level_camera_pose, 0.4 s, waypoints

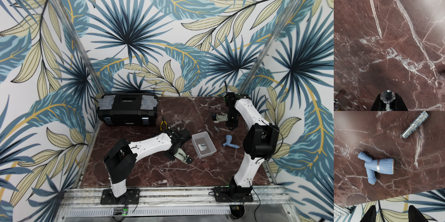R 413 754 454, 25 96 -9, 33 0 94, 38. L 44 812 297, 6 99 8, -57 10 -81, 15. Camera 896, 1 79 61, 100 -1 0
R603688363525596491533500594038 L511703324506599508443510419015

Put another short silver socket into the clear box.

L525687330514598515465519408000
